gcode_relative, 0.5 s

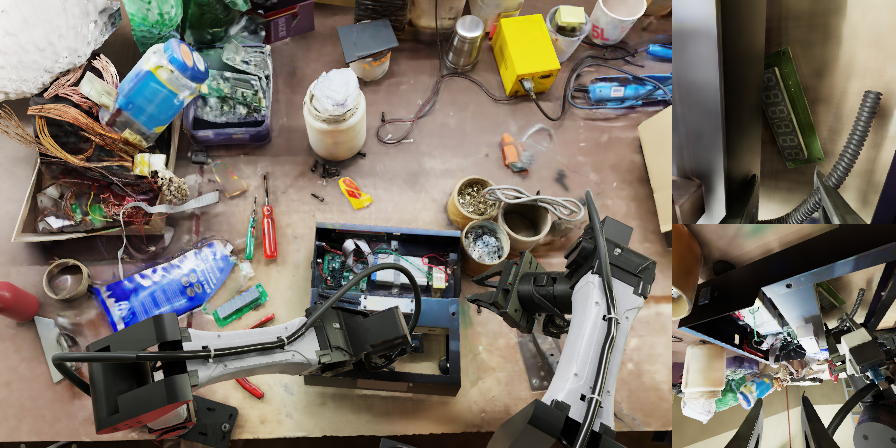R 289 -189 180, 4 65 -76, -99 14 7, 25. L 192 -32 43, 25 -13 -96, -94 -28 -21, 37. Camera 19 -42 1019, 35 10 -93, 27 -96 0

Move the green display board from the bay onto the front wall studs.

T1 G91 G1 X0.0 Y0.0 Z0.0 A0.0 B0.0 C0.0 S24.2
T2 G91 G1 X3.7 Y-2.2 Z-13.7 A-1.1 B-0.2 C-0.3 S29.0
